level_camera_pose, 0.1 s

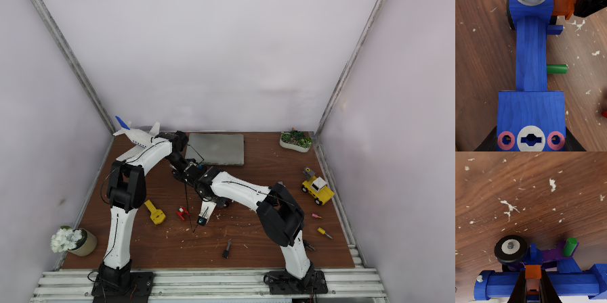R -44 814 409, 6 96 28, -92 -6 39, 14. L -140 828 507, 47 86 -20, -41 1 -91, 52. Camera 896, 0 78 63, 100 -1 0
R489704352506596528408494539014 L465707377547586480459501409052

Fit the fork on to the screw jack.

R491704356508595531409495541011 L465707376546586479459500409038
